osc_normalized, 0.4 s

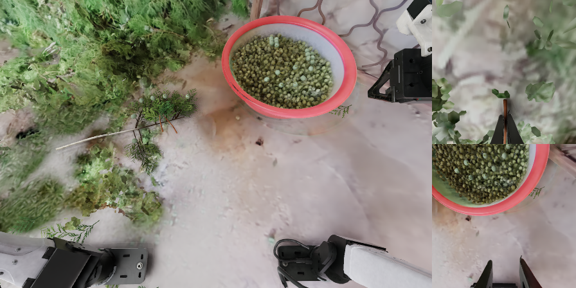R 278 -297 274, 39 1 -92, 1 -100 -1, 28. L 216 652 14, 18 -6 -98, -44 -90 -3, 3. Camera 54 -4 564, 41 -1 -91, -1 -100 1

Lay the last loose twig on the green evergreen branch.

[0.000, 0.000, 0.000, 0.000, 0.000, 0.000, 0.38, 0.002, 0.006, 0.079, 0.006, 0.003, 0.007, 1.00]
